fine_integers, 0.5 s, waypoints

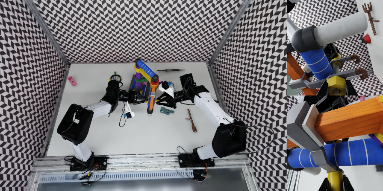R 283 -89 211, 0 89 -46, 96 -14 -26, 20. L 294 -17 212, -18 -98 -2, 33 -4 -94, 24. Camera -92 19 943, 49 -3 -87, -3 -100 2
28314,-8907,21137,-17225,-12685,-7798,1964,29426,-1676,21151,5567,20967,-21195,2426

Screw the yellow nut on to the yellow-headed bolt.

28414,-9108,21117,-17269,-12596,-7825,0,29646,-1358,21028,5352,20989,-21143,3746
